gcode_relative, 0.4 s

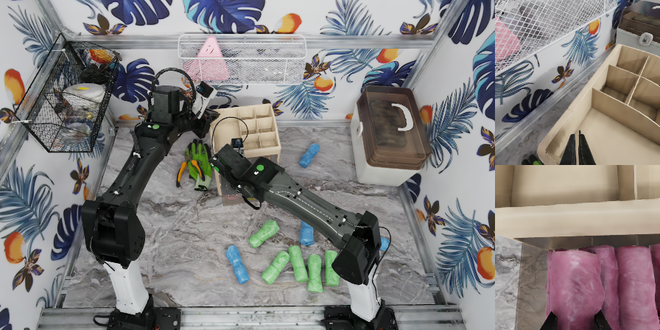R 352 48 213, 55 16 -82, 14 -99 -9, 26. L 532 113 296, 63 -64 -44, -73 -69 -4, 5. Camera -86 26 944, 56 -1 -83, -1 -100 1

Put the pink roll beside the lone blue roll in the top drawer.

T1 G91 G1 X-0.1 Y-0.1 Z-0.3 A-0.1 B0.3 C0.1 S38.9
T2 G91 G1 X0.0 Y-0.5 Z0.0 A0.4 B0.0 C-0.3 S5.4
